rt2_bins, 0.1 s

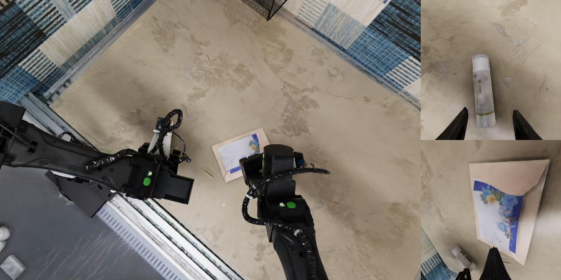R 284 -18 69, 26 47 -84, -43 -73 -54, 0. L 174 177 46, 50 29 -81, 47 -88 -3, 51. Camera 142 -2 771, 17 14 -98, 64 -77 1

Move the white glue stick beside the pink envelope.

0 128 128 128 128 128 128 255 127 129 128 129 128 131 119
